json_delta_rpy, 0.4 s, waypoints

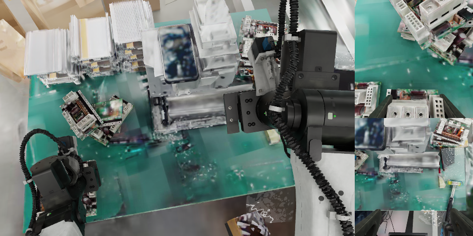R 275 -196 318, 50 1 -87, 1 -100 -1, 94. L 294 204 59, 67 1 -74, 2 -100 0, 62. Camera 62 -15 802, 40 -7 -91, -16 -99 0

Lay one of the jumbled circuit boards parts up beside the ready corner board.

{"left": {"position": {"x": 11.8, "y": 1.4, "z": -1.6}, "rotation": {"roll": -0.2, "pitch": -2.4, "yaw": 0.0}, "grip": 0.50}}
